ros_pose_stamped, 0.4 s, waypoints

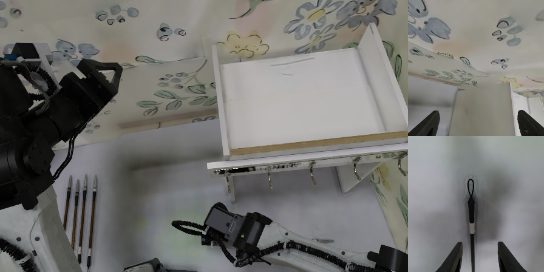R 119 -1 47, 11 2 -99, 99 6 11, 42. L 325 253 455, 83 -23 -51, 19 -74 64, 88. Camera 38 5 881, 40 14 -91, 5 -99 -13
right_pose: {position: {x: 0.1189, y: -0.0010, z: 0.0465}, orientation: {x: 0.685, y: 0.727, z: 0.043, w: 0.033}}
right_gripper: {position: 0.0416}
left_pose: {position: {x: 0.3254, y: 0.2528, z: 0.4549}, orientation: {x: 0.833, y: 0.248, z: 0.420, w: 0.262}}
left_gripper: {position: 0.0882}

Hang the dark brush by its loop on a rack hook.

right_pose: {position: {x: 0.1176, y: -0.0062, z: 0.0455}, orientation: {x: 0.686, y: 0.725, z: 0.033, w: 0.037}}
right_gripper: {position: 0.0412}
left_pose: {position: {x: 0.3254, y: 0.2529, z: 0.4550}, orientation: {x: 0.833, y: 0.248, z: 0.421, w: 0.262}}
left_gripper: {position: 0.0890}
